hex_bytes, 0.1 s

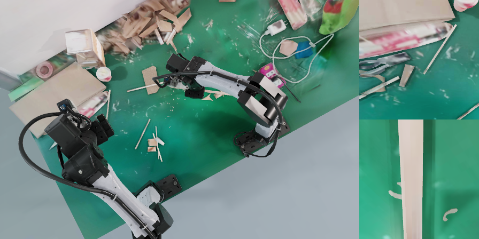R 59 1203 237, 6 100 -3, 15 2 99, 8. L -267 924 70, -23 89 40, 88 1 48, 92. Camera 1225, 0 99 10, 100 0 0

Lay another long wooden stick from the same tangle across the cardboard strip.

7E47F67988137E8804FFF800800800800800800000
